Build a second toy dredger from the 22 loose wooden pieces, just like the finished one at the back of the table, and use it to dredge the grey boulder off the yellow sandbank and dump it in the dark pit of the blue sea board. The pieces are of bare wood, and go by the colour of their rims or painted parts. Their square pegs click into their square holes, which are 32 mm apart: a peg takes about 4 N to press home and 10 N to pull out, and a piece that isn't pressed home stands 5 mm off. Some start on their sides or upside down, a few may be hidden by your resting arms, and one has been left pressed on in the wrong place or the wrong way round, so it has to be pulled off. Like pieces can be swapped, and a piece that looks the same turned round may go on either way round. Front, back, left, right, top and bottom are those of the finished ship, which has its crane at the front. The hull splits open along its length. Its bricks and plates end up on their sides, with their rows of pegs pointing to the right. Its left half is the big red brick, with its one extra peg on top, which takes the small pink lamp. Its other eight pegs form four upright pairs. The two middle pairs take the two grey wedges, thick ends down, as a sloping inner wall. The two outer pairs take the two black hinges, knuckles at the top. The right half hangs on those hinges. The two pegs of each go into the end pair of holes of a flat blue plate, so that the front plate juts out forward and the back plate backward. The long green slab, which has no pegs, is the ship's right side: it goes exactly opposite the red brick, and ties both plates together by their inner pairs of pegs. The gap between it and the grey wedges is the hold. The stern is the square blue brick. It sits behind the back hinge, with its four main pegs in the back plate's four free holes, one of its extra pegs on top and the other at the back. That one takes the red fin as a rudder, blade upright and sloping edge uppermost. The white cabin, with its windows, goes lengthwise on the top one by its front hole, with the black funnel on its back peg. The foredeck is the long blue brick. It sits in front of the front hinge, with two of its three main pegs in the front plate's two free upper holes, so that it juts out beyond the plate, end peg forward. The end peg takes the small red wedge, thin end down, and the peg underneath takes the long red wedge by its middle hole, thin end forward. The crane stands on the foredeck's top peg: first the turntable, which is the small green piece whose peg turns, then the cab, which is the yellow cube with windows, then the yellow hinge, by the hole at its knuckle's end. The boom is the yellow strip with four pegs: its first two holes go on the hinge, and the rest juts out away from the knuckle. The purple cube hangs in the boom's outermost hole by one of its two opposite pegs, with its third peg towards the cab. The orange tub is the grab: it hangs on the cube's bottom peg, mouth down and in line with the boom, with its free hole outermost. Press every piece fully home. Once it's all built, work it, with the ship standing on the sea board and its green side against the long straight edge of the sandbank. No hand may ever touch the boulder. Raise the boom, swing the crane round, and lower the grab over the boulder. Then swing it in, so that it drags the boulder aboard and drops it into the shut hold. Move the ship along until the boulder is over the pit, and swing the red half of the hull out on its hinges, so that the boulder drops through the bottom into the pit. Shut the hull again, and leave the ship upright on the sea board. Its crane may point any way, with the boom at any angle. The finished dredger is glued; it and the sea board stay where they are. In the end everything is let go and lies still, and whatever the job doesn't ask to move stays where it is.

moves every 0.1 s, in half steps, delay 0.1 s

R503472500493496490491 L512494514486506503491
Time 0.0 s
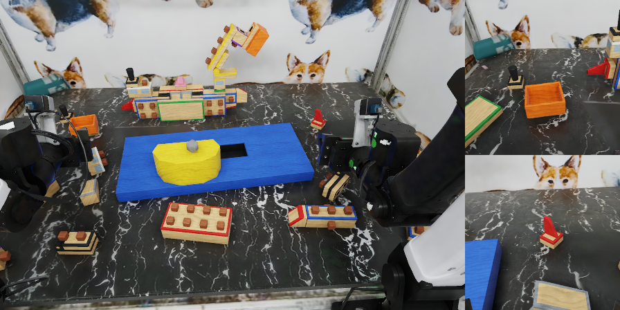C541 R560604385490523597599506509093 L408598381480517597598510518093

R506444503486492480491 L522486526472512506491
R504438501480488469486 L532478533462518508487
R503468494468484464491 L537484530455522509491
R500534477448480461486 L538514509441526510487
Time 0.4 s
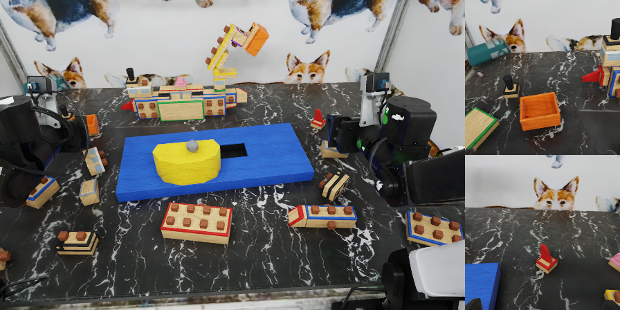C541 R561589387489525596599493513073 L411589388486527595598514511075

R499558466443478459491 L537530491432526510491
R496544460447474460486 L536520471434528508487
R494524461457470461491 L535506456438528507491
R494516458461468463495 L534496436438528504495
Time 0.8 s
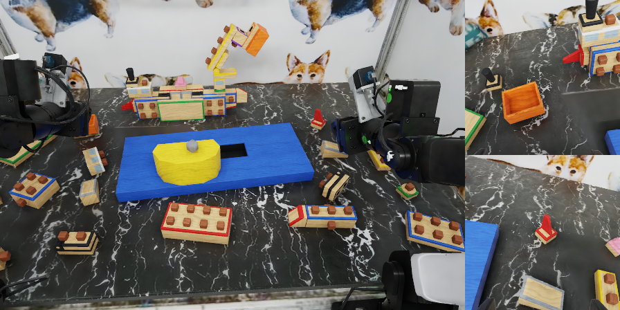C541 R561594382487549586594479527057 L416588387496551586598518494060

R492516453463466464500 L533490423439528502500
R489514451464464468500 L529486406441526501500
R489510451467464471500 L528484396442526500500
R491504461476470479500 L521492406452520498500
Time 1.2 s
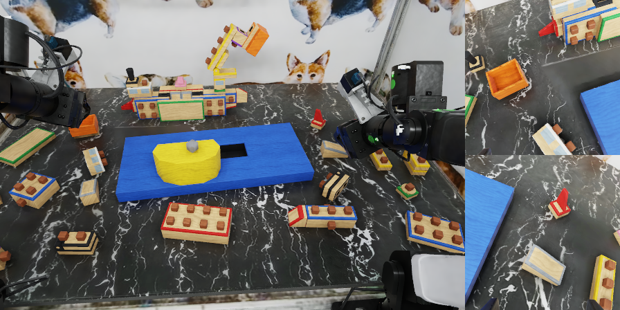C541 R560596377485564576586471542057 L420582379503567574597516481060

R489502462477472483500 L521492403456518497500
R489500462479472485500 L521490398456518497500
R488496463479470485500 L521478398460518495500
R488496463480468486500 L518472395462518494500
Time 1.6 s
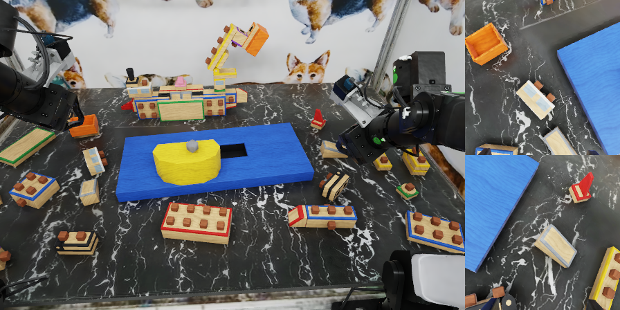C541 R559597372482573565576468557057 L423579366510581558595509470060

R488500461477468486500 L519478388462518494500
R488502458477468489500 L521486386462518494500
R485502452474464489500 L515494415472512495500
R482500447472458489500 L509498442480508495500
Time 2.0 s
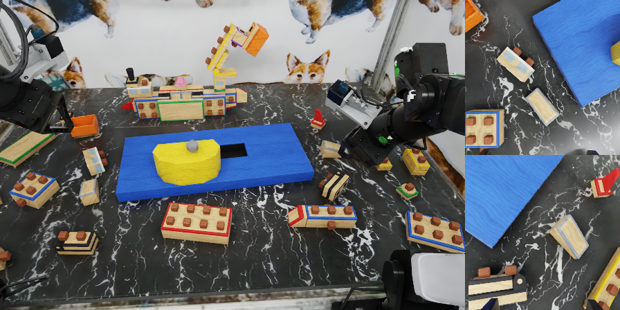C541 R559597367479581554564469571057 L424576354515588545593502464060

R481500442470454491500 L508498466489506497500
R479500438469452492500 L507494479494504497500
R478502434469450495500 L505490486
R475502431469448498500 L504490490
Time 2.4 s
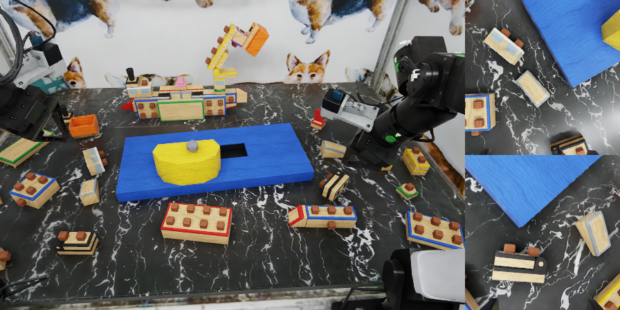C541 R557598361475588540548475584057 L424577352516589542593501463060

R473502430469448501500 L504490490
R473504430469446503500 L504490490
R469508431470446508500 L504488490
R468512433470446510500 L504490490
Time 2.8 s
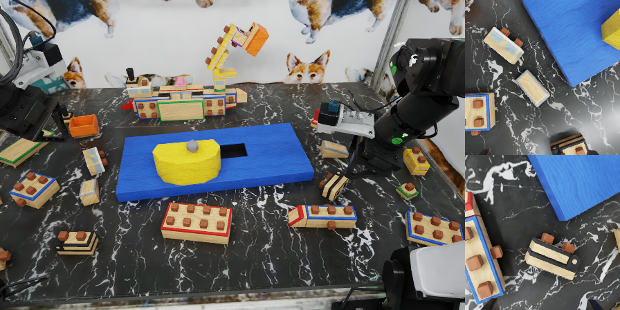C541 R555600353469593520522487597057 L425577352516589542593501463060

R469518440475458512500 L504490490
R471520452480468512500 L504488490
R474518461486478512500 L504488490
R474522461486482512500 L504490490
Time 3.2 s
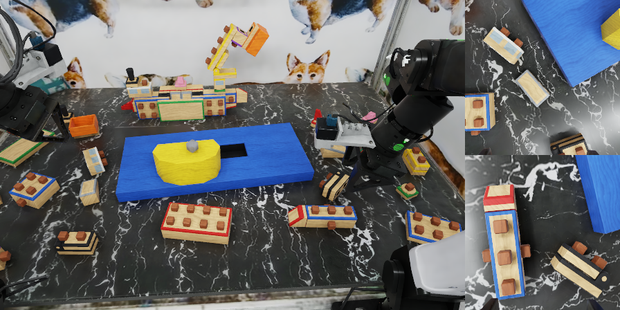C541 R553604349466594509509493599057 L425577352516589542593501463060

R475522465487486510500 L506488491
R478518471489488509500 L506488491
R480516475489490509500 L506488491
R480516475489490509500 L504488490
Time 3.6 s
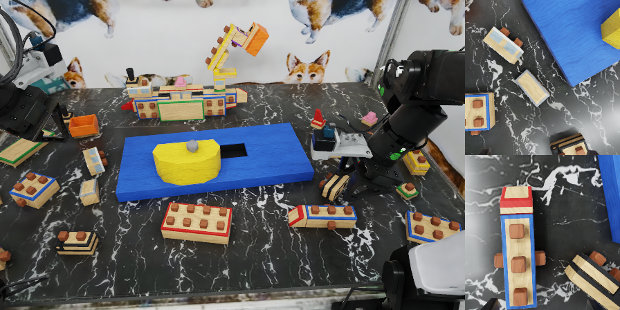C541 R552607347465594506504495600057 L425577352516590542593501463060

R480516475489492509500 L504488490
R481510476490492510500 L503490491
R484504479492494509500 L504492493
R484502482492496509500 L503492494
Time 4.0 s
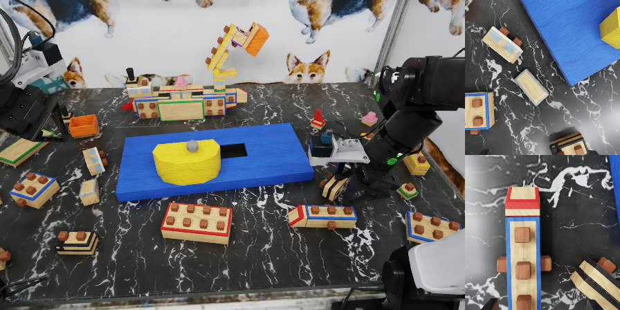C541 R551608347465594505502496600057 L425577352516590541593500463060

R486500480490496507500 L503492494
R485500478489496509500 L503492494
R485500478489496509500 L503492494
R485500478489498509500 L503492494
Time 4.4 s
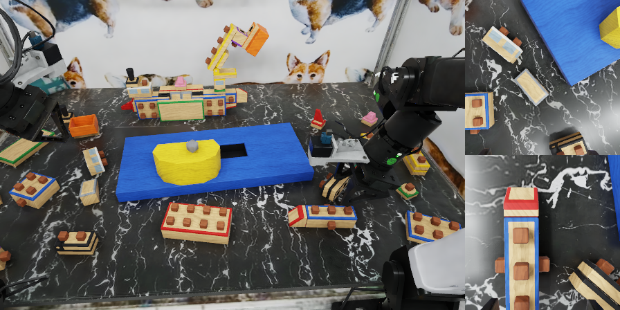C541 R551608347465593505502496600057 L425577351517590541593500462060

R485500478489498509500 L503492494
R485500478490498507500 L503492494
R485500478490498507500 L501492496
R485500478489498509500 L501494496
R487500479489498509500 L501494496
R487498479490498507500 L501494496
R487498479490498507500 L501494496
R487498479490498507500 L501494496
R487498479490498507500 L503494497
R487498479490498507500 L503494497
R487498479490498507500
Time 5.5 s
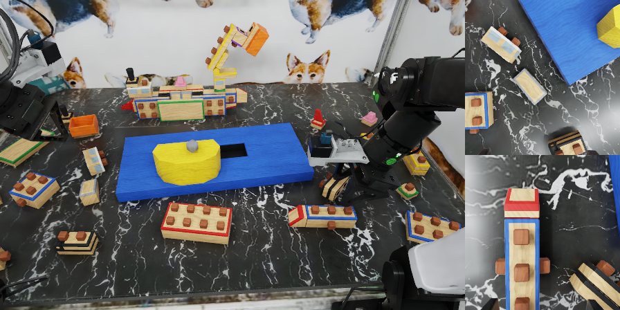C541 R550608346463593504501497600057 L425576351517589542593500462060

R491500480492498506500
R494500486493500504500
R497502489
R498502490
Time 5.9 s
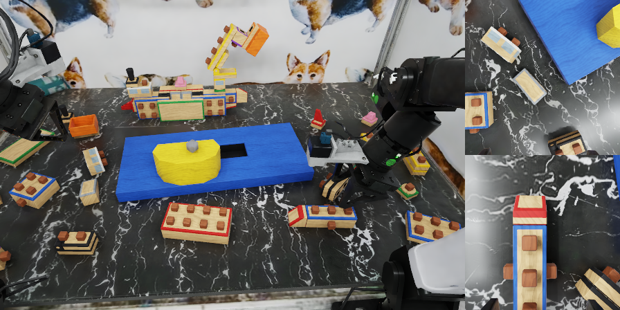C541 R550608345462592502501498600057 L425576351517589541593500462060

R498502490
R498502490
R500502492
R500502492
R488518489
R477534486
R467546488496504501500
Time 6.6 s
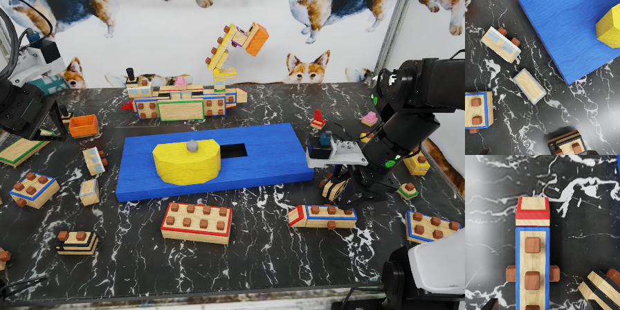C541 R548610343462592499499500600057 L425576351517589542593500462060

R469544498501508501500
R478530509504510501500
R483524514507510501500
R488520519507508501500
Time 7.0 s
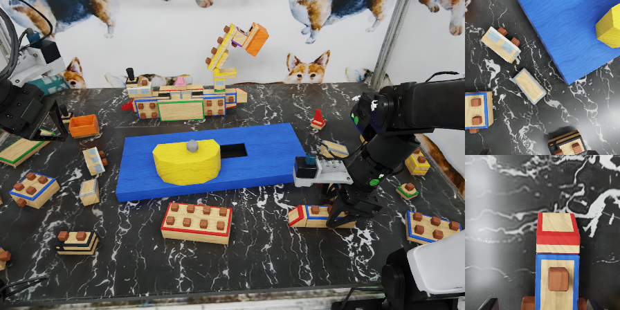C541 R544617341461592498500502600057 L425576351517589542592500462060

R489522514504506501500
R490520513503506500500
R490518513
R492516511
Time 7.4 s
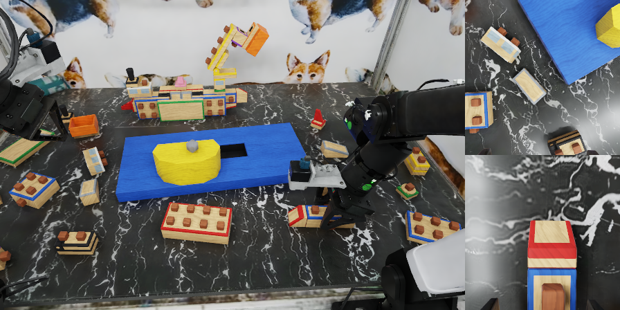C541 R542620342461592499501501600057 L425576351517589541592500462060

R493518510
R496516507
R499512507
R499508507
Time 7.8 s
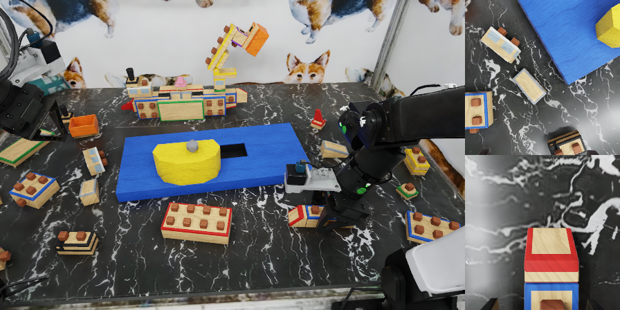C541 R541622342461592500502501600057 L425576351517589541592500462060

R499506507
R500506506
R501504504
R501504504
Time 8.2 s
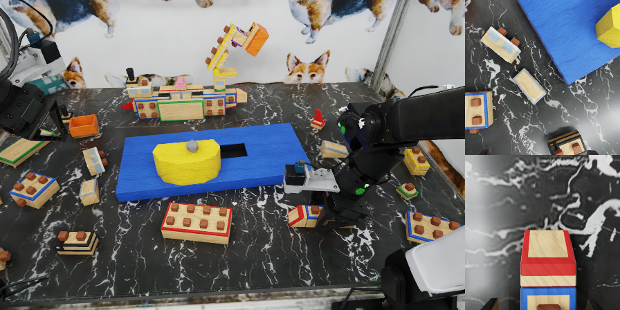C541 R541622342461592500502500600057 L425576351517589542592500462060

R501504504
R501504504
R501504504
R503504503
R503504503
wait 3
R501502501501502499460
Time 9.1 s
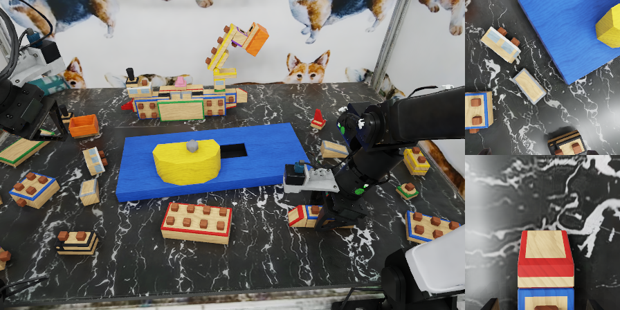C541 R541623343461592501502500600048 L425576351517589542592500462060

R501500501501502499460
R501500501501500499462
R503500500500500500469
R503500500500500500468
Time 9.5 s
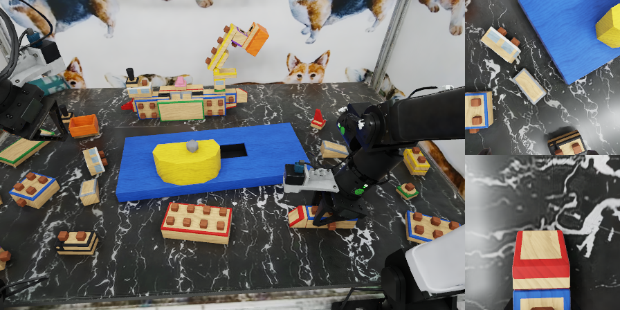C541 R541623343461592501503500600032 L425576351517589542592500462060

R503500500501500499468
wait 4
R503488500
R503476500
R503456500 L522496518503494486500
R500438503 L545490537507488473500
R501442499501498484490 L567492554509482459500
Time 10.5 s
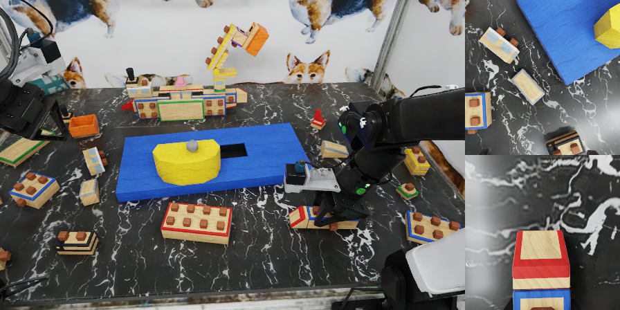C541 R541620342461592501503501600032 L427575352520588542593497463060

R503454486499496469490 L578496564510480452500
R508474474499496455490 L582502562508478446500
R518482476503500448490 L583510558505478443500
R527482487513504446490 L587508554500480442500
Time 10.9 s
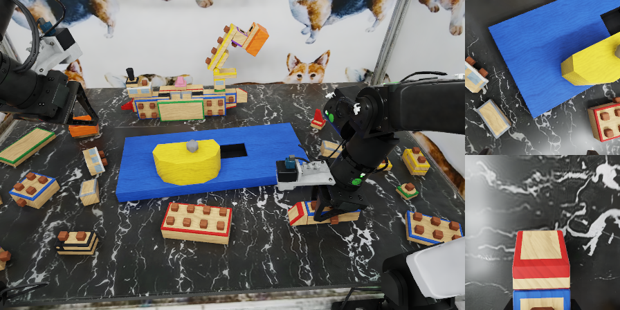C541 R539616338480598499495500600032 L441575359538579549592474470060

R528478497523506447490 L589506549500482442500
R527470507532508450490 L590500542498486442500
R526464514539508454490 L590500537496488441500
R522458521546510458490 L590498528492490439500
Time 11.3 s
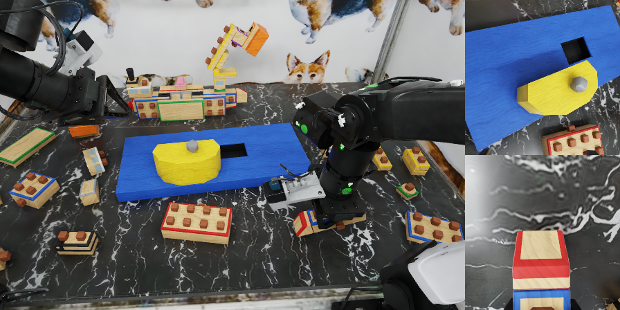C541 R541614335503599511491489599032 L454576363555567550583450476060

R519452527550510462490 L591498521489492439500
R512448531555508469490 L589496511486496442500
R511442535558508475490 L589494505485498441500
R503436537562506482490 L585494496482502444500
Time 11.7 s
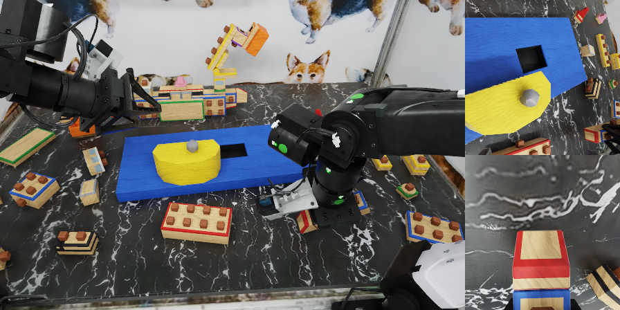C541 R541611336515594529486473595032 L466576363569556546569430481060

R499432535563504486490 L582494490479504444500
R492428534565504493490 L579490482476506447500
R489424531565502499490 L576490473475510448500
R485422530565502504490 L571490463474512450500
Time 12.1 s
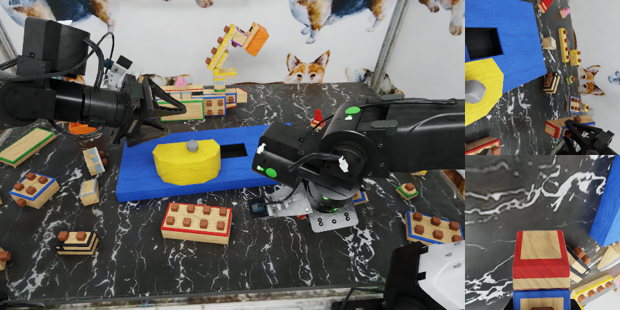C541 R538604338518583553481450584032 L479576359582542538549414489060

R482420527567500509490 L569492458472514451500
R479418524565498513490 L566492449469518454500
R478416520564496517490 L561490445470520457500
R478416515563496522490 L554488438468522458500
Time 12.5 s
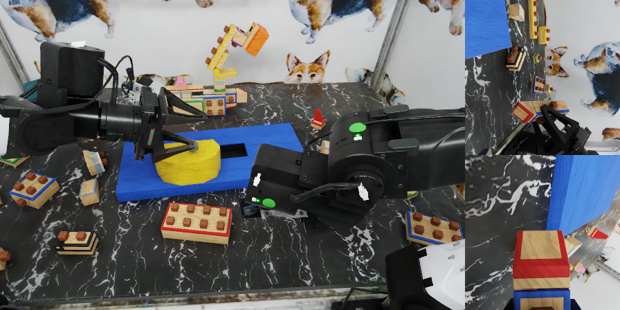C541 R532595339508565575481427565032 L490576349594527522528404502060

R476416510563494524490 L550488431467524462500
R476420507558494526490 L548490430467524465500
R480422506554494527490 L544490434470524471500
R483430506546496525490 L536494446476518476500
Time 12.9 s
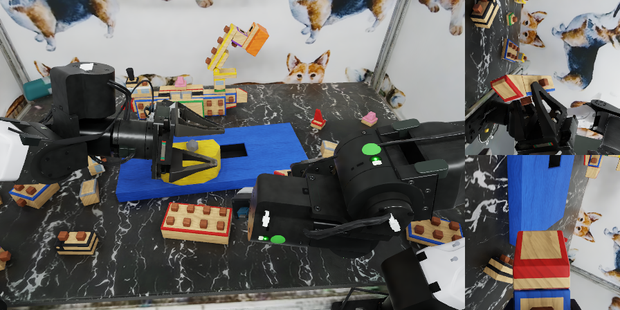C541 R528588337497550586485414549032 L497576339598517508515402514060

R484432502541496526490 L521494470486510483500
R484434499539494526490 L507494487491504489500
R486438497537494525490 L500498500496500493500
R490444502534496522490 L499506501
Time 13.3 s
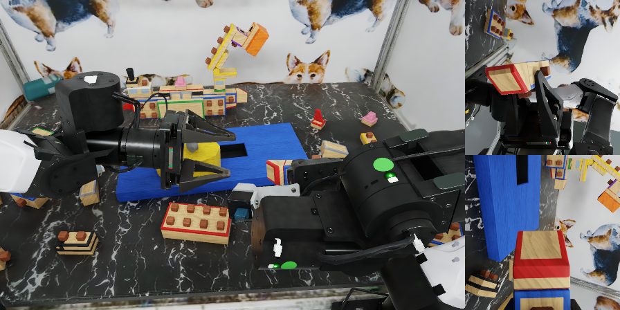C541 R524582336487537592492407536032 L500574335599510502510402520060

R492450500530498521490 L499510501
R490454499529496522490 L497512500
R489456497527496524490 L496512501
R490456496526496522490 L496514501
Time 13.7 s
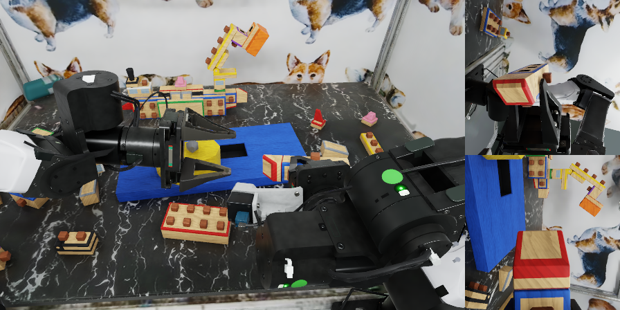C541 R523580334482530594496405530032 L500573335599510502509402520060

R489454495527496524490 L496514501
R490456496526496522490 L497514500
R494462500522498518490 L497514500
R496466504517500514490 L497514500
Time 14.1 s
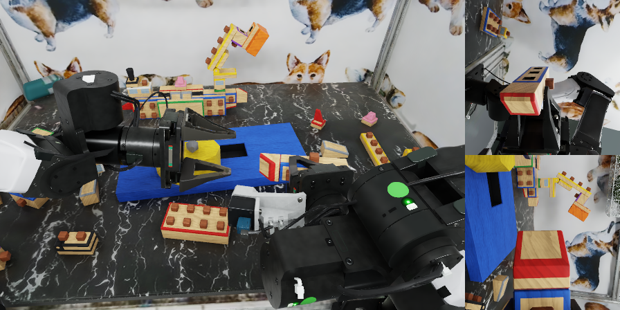C541 R522579333477524594501403525032 L500573335599510502509402520060

R496466504516502512490 L497514503
R497468503516502510490 L497514503
R499468504516502507490 L497512503
R497468503514502508490 L499510501
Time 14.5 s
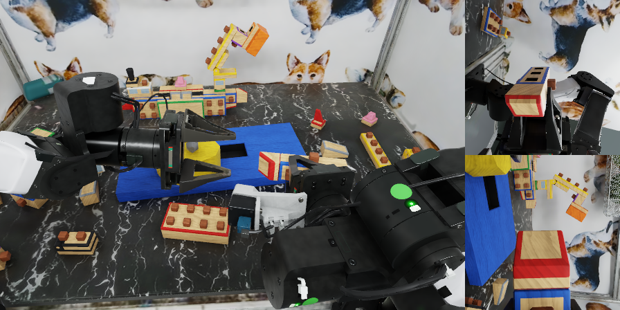C541 R522579333477524594502403525032 L500574335599510502509402520060

R499468504514502508490 L499510501
R499468504514502508490 L497510500
R499468504514502508490 L499510501
R499468504514502508490 L499510501
R499468504516502507490 L499510501
R497470503513502507490 L497510503
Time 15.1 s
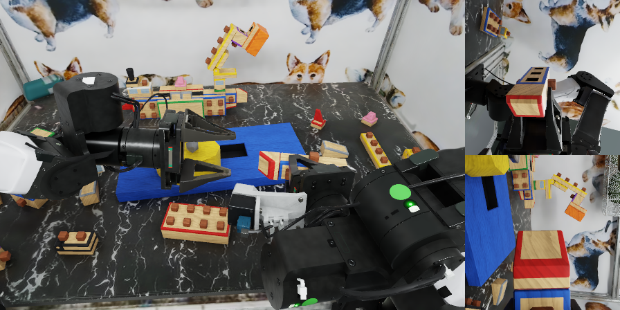C541 R522578334477521595503403522032 L500574335600510502509402520060

R499476501510500507490 L499510501
R497480500509500506490 L499510501
R497480500507500504490 L497510500
R497482500507500504490 L499510501
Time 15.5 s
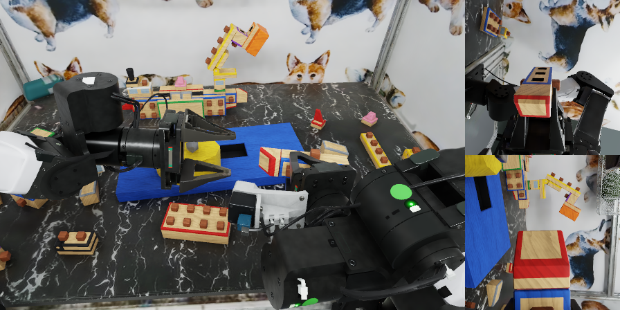C541 R522577334477520595504402521032 L500574335600510502509402520060

R497482500507500504490 L499510501
R497482500506500506490 L499510501
R497484500506500506490 L499510501
R497484500506500506490 L499510501
R497484500507500504490 L499508501
R499484501506500503490 L499506501
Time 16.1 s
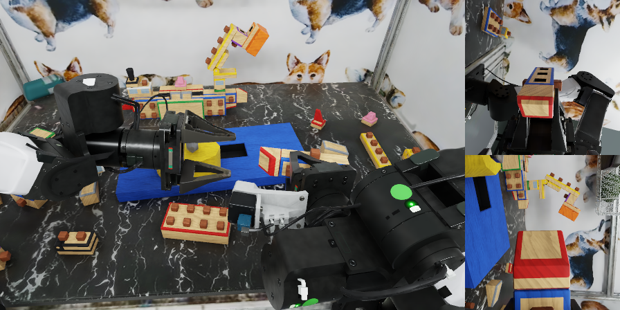C541 R522577334477519595504402521032 L500574335599510502509403520060

R499484501506500503490 L499506501
R499484501506500503490 L499506501
R499484501506500503490 L499506501
R499486501506502503490 L499506501
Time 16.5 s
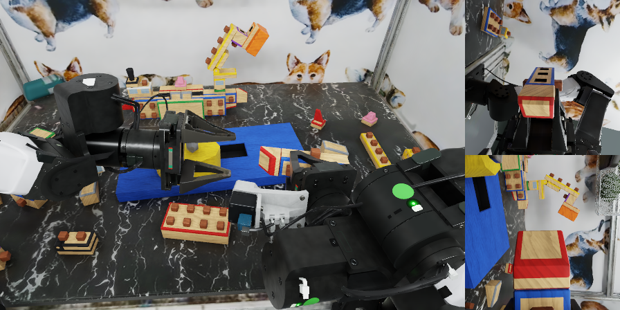C541 R522577334477519595504402521032 L500574335600510502509402520060

R499486501506502503490 L499506501
R499486501506502503490 L499506501
R499484501506500506490 L500504500
R499484501504500504490
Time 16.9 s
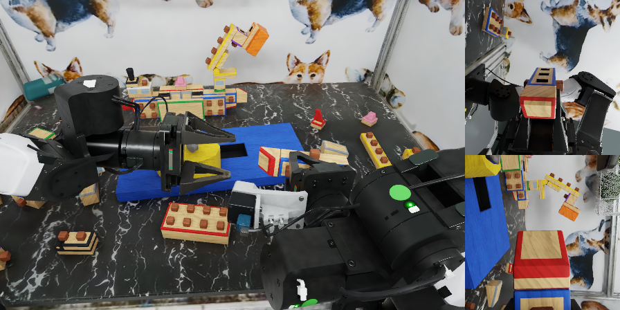C541 R522577334477519595504402521032 L500575335599510502509403521060

R499484501506500503490
R499486501506500503490
R499486501506500503490 L518504501501498496500
R499486501506502503490 L535508504500498492500
